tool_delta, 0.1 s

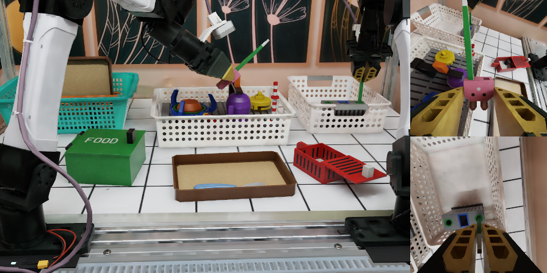R 401 266 1076, 5 95 31, 99 -1 -14, 6. L 46 229 947, 79 60 9, 25 -19 -95, 42. Camera 403, 0 37 93, 100 0 0

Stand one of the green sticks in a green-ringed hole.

R499500500500505500494 L500500500500500500489
